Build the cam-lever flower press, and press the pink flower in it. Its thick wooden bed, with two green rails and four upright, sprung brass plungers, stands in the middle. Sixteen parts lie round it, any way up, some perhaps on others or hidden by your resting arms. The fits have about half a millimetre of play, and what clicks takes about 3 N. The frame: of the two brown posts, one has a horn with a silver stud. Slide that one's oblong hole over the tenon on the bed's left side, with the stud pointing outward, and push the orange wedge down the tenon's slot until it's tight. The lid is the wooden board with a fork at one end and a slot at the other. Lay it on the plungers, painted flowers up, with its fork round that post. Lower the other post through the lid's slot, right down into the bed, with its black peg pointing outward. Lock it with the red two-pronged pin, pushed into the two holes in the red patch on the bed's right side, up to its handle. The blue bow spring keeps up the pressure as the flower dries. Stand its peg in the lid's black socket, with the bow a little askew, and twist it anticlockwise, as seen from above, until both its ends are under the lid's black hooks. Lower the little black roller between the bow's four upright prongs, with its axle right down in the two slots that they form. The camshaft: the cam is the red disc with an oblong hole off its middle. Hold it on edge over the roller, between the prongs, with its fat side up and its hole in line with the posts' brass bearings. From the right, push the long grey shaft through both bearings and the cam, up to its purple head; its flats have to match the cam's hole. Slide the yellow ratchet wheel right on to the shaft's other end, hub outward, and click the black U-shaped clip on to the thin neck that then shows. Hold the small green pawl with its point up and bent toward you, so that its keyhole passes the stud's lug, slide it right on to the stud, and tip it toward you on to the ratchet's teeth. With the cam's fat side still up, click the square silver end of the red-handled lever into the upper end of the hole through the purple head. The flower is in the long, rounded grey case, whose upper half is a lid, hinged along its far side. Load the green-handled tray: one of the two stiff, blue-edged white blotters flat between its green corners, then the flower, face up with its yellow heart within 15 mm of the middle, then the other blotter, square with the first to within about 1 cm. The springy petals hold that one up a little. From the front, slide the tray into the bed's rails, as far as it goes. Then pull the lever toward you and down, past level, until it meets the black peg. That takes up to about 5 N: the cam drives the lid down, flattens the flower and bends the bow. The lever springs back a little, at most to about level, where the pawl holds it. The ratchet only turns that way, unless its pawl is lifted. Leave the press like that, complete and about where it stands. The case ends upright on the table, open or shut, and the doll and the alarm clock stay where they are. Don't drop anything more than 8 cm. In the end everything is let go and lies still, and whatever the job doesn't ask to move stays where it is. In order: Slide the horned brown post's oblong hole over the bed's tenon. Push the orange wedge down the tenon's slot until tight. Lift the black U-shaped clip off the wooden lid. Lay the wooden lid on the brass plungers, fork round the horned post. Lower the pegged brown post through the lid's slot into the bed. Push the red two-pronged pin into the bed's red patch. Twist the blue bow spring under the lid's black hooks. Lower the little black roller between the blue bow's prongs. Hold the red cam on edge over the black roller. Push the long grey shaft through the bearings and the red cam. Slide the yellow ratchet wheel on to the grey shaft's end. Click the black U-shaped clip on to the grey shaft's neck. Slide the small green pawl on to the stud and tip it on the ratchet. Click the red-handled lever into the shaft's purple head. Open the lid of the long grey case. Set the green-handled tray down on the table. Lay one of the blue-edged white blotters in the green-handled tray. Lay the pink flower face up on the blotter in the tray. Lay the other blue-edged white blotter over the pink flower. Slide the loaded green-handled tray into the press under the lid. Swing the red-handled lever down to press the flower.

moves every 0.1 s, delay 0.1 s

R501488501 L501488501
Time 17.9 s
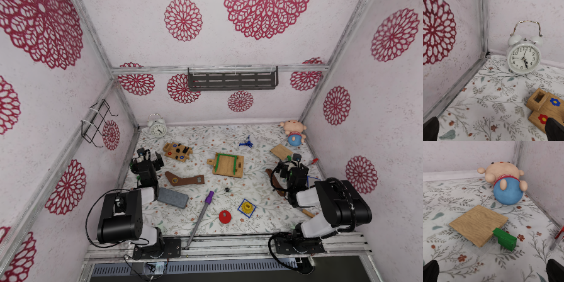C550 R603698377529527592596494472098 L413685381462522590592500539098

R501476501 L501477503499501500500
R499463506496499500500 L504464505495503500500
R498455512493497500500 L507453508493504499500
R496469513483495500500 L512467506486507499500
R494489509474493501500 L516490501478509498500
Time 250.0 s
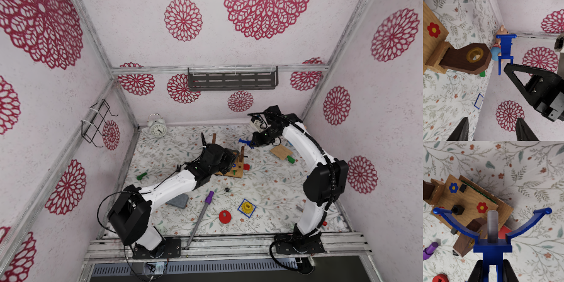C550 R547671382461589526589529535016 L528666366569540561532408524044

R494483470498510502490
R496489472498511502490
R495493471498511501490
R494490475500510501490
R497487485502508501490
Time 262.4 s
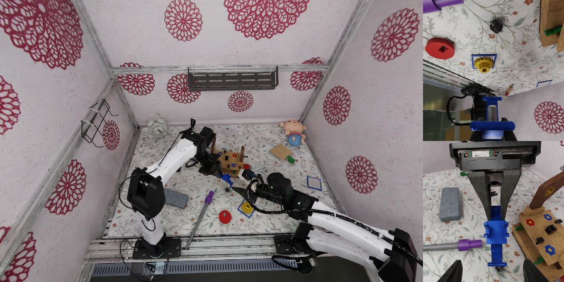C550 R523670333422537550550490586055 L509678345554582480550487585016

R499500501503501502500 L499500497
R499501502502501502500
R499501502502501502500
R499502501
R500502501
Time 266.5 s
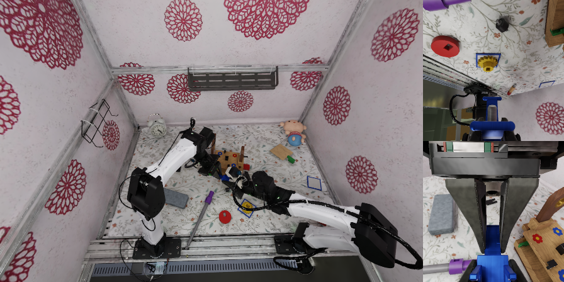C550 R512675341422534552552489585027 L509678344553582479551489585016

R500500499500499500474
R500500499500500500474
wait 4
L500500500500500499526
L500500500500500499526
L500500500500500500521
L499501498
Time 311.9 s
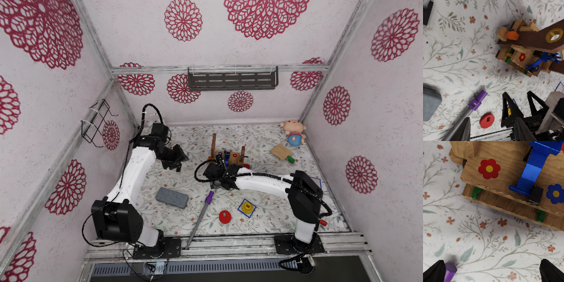C550 R511700351498585552598490520085 L468670360546584528579447531041

R493502456491483502500
R494502457491484502500
R495502456491483502500
R496503455490483502500
R498503456491484502500
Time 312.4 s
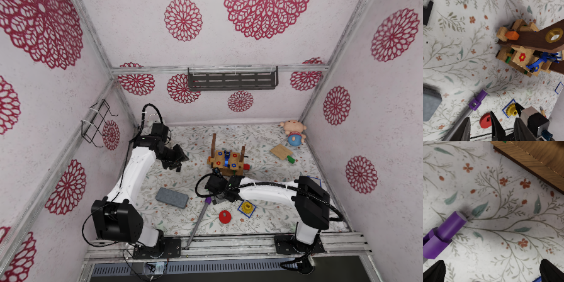C550 R511706335492591540592491539085 L468670360546584528579447531041

R500502458491485502500
R501500462492486502500
R501498466493487502500
R500497471494489502500
R499496478495492502500
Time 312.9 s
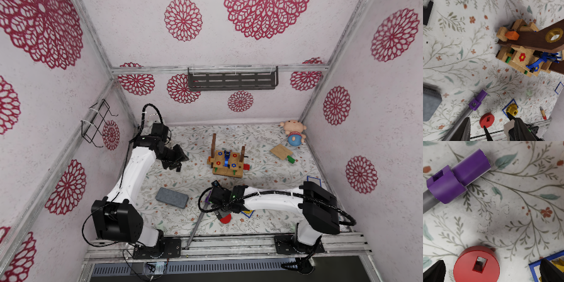C550 R513710321488595529584494554085 L468670360546584528579447531041

R499495481496493502500
R500495483496494503500
R501494484497494503500
R501493485497495503500
R499493486497495503500
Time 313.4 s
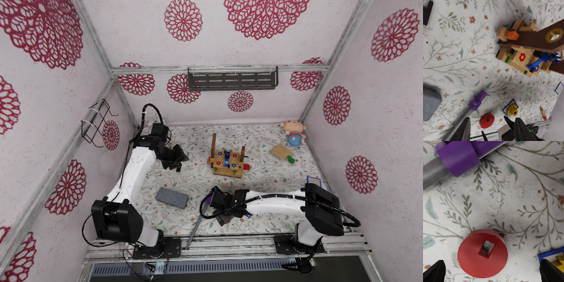C550 R514712316487596524580496559085 L468670360546584528579447531041

R499493486497495502500
R500494486497495502500
R500493489498496502500
R500492491499497502500
R499491494499498503500
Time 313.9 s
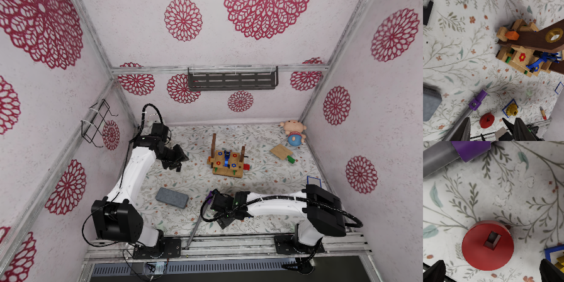C550 R514712314487597522578497562085 L468670360546584528579447531041

R499491494499498503500
R499491495499498503500
R498491495499498502500
R498492496
R499496497
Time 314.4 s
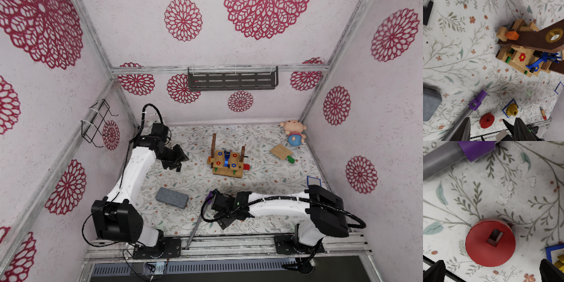C550 R514711313484596521577499563085 L468670360546584528579447531041

R500497498
R500498499
R499498500
R498498501
R498498501
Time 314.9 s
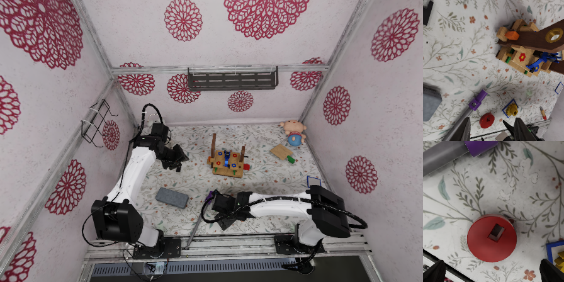C550 R514710312485597520577499564085 L468670360546584528579447531041

R498498501
R498498501
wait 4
R499509503501501501500
R499516505
R499521506501502501500
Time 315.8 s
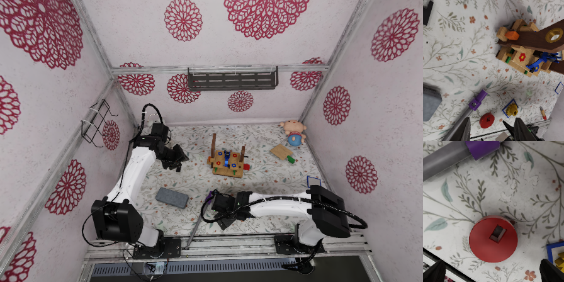C550 R513710312482596521577500564085 L468670360546584528579447531041

R502525505
R502526504
R503525504501501497500
R504521503
R505520503
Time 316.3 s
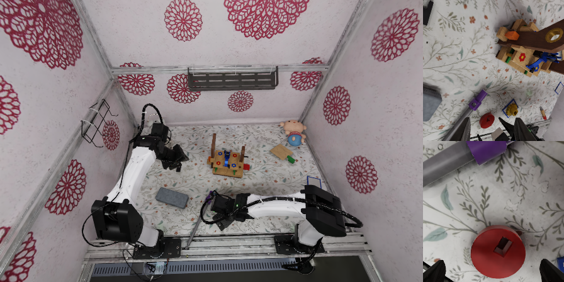C550 R511715313481596521577501564085 L468670360546584528579447531041

R505520504500501497500
R506522504500502497500
R506523504500501497500
R507520503500501497500
R507517503500501497500
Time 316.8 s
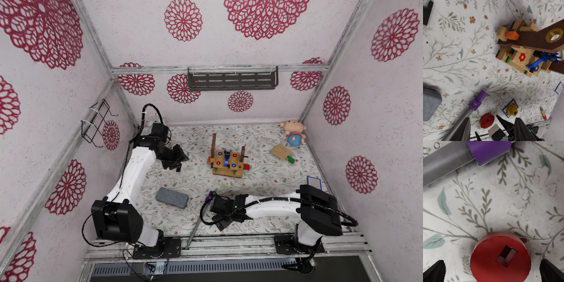C550 R511718313481596521577501564085 L468670360546584528579447531041

R507514503500501497500
R508514502500501496500
R509514502500502496500
R508512502500501496500
R506507502
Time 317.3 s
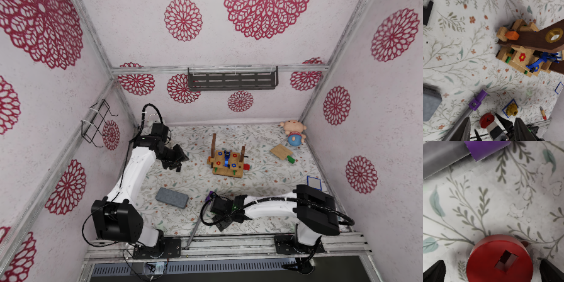C550 R512721313483596521577500564085 L468670360546584528579447531041

R502502502
hold
hold
hold
hold
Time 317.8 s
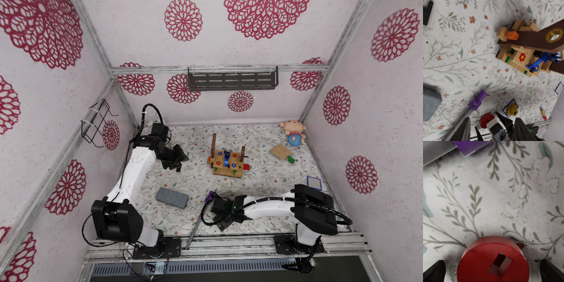C550 R513721314484596522577499563085 L468670360546584528579447531041

R500500500500500500460
R500500500500500500460
R500500500500500500460
R500500500500500500460
R500500499500500500460
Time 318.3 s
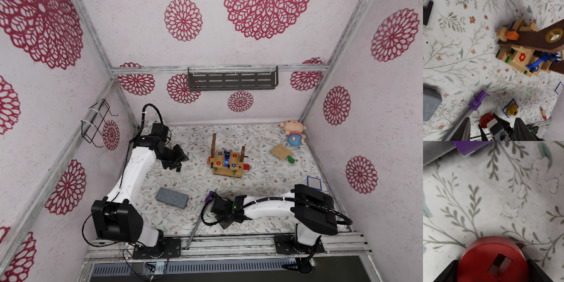C550 R513721314484596522577499563060 L468670360546584528579447531041

R500500500500500500460
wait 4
R499487500499501501490
R498475501
R492465506496507505490
R484455512494513510490
R479454518491518514490
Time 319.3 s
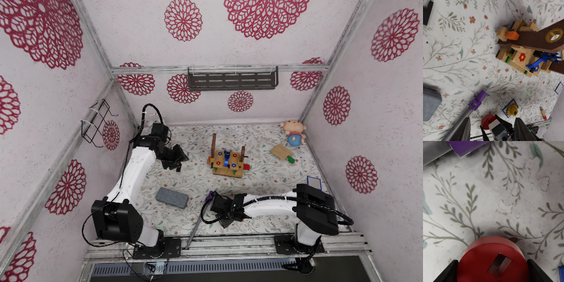C550 R512716316484597521580500560060 L468670360546584528579447531041

R479457518489520515490
R481460517487520515490
R481460516487521515490
R482459517486521516490
R482458518486521516490
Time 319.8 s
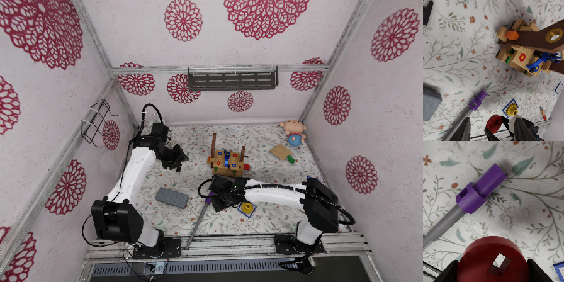C550 R505703326473595515591520536060 L468670360546584528579447531041

R485458519485521516490
R486457520485520516490
R488457520485520516490
R489457520485519516490
R491470511488513511490
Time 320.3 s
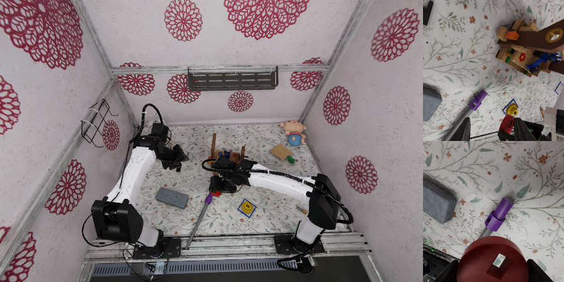C550 R502688337459591512591540507060 L468670360546584528579447531041

R492470511488513511490
R494467513487514512490
R494470511489511511490
R496464516489512513490
R496462516488513514490
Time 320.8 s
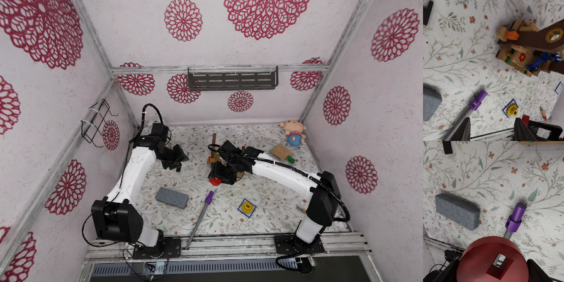C550 R501678344451587510586550487060 L468670360546584528579447531041

R495467511489510512490
R497463514489511513490 L506495497501500504500
R499461514488512514490 L512490494502500508500
R499465511490510513490 L512488494502500508500
R503459515489512514490 L517478491507499511500
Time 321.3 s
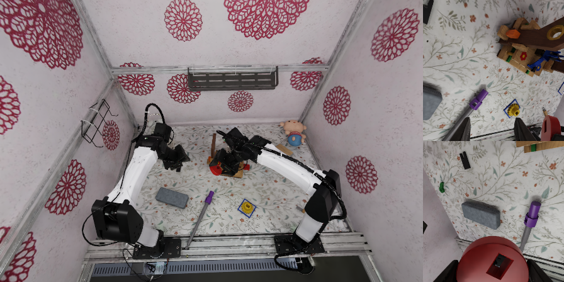C550 R503667353442581510574558467060 L472669359543586527582450528041

R504454515488513516490 L518471488510497515500
R507444518486514519490 L522462487515496517500
R510441520486515520490 L522456490519495517500
R513443517485514520490 L516457496522491515500
R514445513484513520490 L514459501523490513500
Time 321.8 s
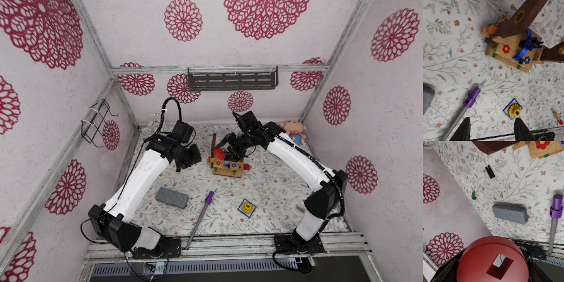C550 R508649363431570515554564445060 L485656354530586541590461517041

R512451508485510518490 L516459505525489509500
R510456505487508516490 L519457508526489507500
R503470499490504512490 L521458512526489504500
R499481495493501508490 L524459515526490501500
R496488494495499506490 L518469517522490500500
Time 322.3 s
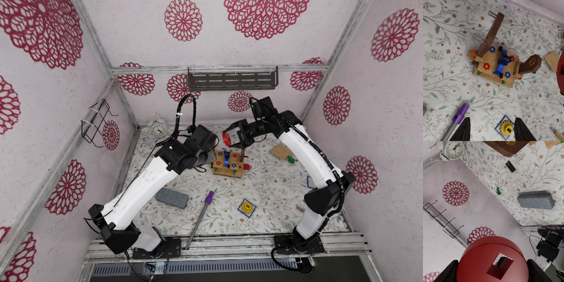C550 R514638368423562516536563431060 L496641353522573565593464509041

R495488495498498505490 L518473516520491499500
R495488496499498505490 L518474514518492498500
R495487496500498505490 L520473512517493497500
R496489497501498504490 L518475511515494497500
R497492498501498503490 L512480510512494498500
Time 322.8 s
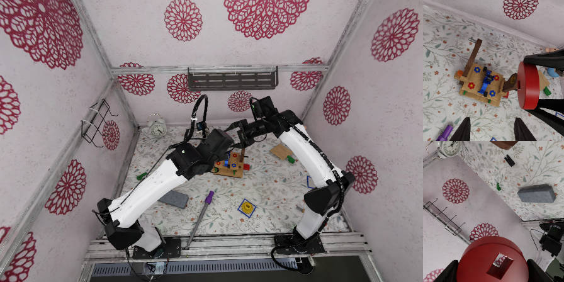C550 R513636367422560514535562429060 L505634355520560578592462506041

R499495499 L509483509511494498500
R499497500 L508485507510495498500
L509486505509496497500
L509487505508496498500
L509489505507496498500
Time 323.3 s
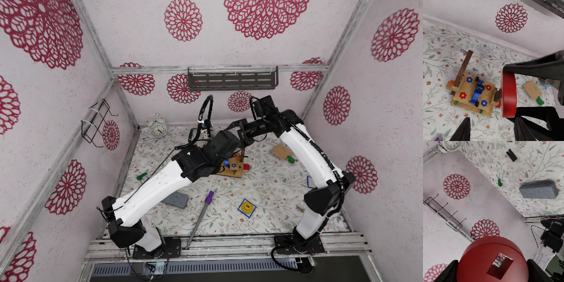C550 R513635366420559513535562430060 L508631356519552583591460505041

L509489505507496498500
L508489505507496498500
L505490505506497498500
L503491505505497498500
L502492504504497498500
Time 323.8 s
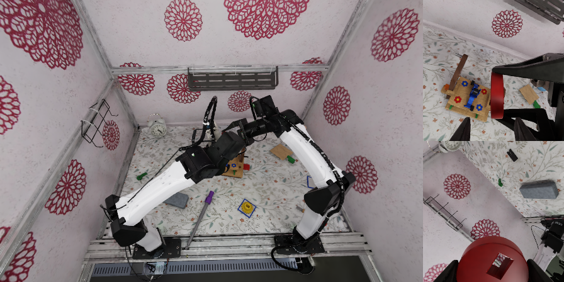C550 R513635366420559513535563430060 L510629356518549585591459504041

L501494504503497499500
L501494503503497499500
L501494503503498499500
L501496503503498499500
L501497502
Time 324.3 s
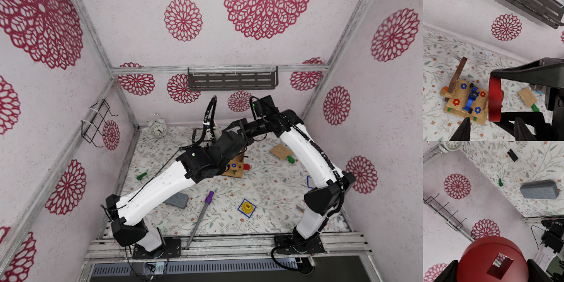C550 R513635366420559513535563430060 L510628357517547587591458505041

hold
hold
hold
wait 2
L500504506
L500507511499500501500
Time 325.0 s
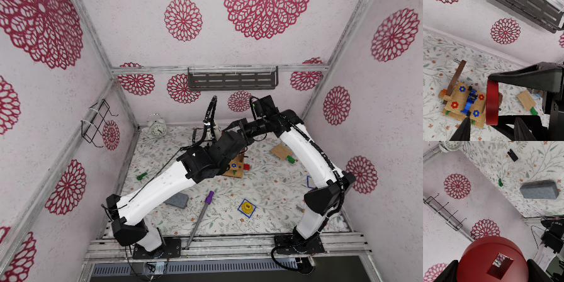C550 R513635366420559513535563430060 L511627358517545588590457505041

L502510515
L503514518498501502500
L504514517498502502500
L504513514498502502500
L504512511498503502500
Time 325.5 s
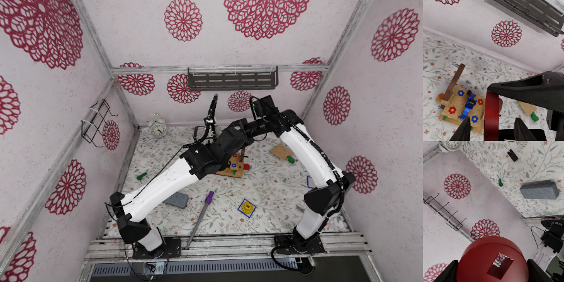C550 R513635366420559513535563431060 L511629363515545588590457507041

L503509507498503502500
L502510507498503502500
L502510508499502502500
L502511510499502502500
L502512510498502502500
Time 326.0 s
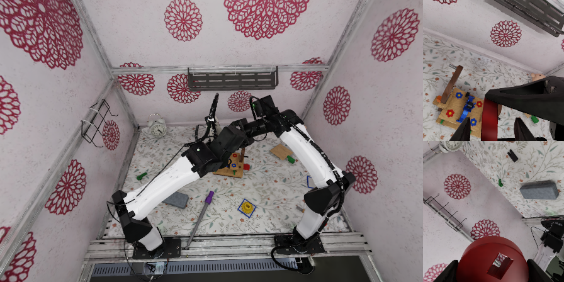C550 R513635366420559514535563431060 L512630366516545588590456506041

L502510507498502502500
L501509504498502502500
L501507502498502502500
L501507502498503502500
L500507502498502502500
L500507502498502502500
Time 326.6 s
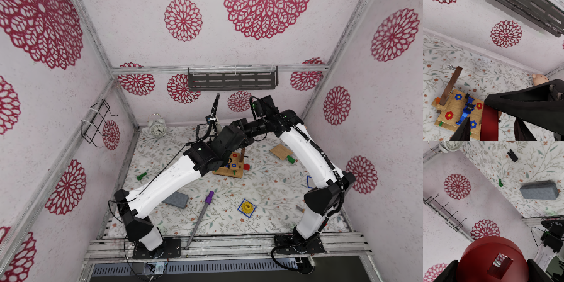C550 R513635366420559514535563431060 L513631367516545588590457506041

L500506502
L500505501
L500504500
L500502500
hold
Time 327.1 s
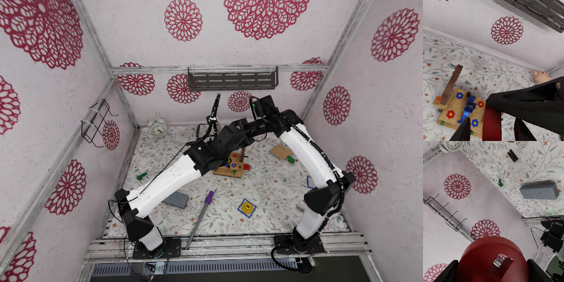C550 R513635366420559514535563431060 L513633367517547587591458505041

hold
hold
L500499500501500500460
L500499500501500500460
L500499500500500500482
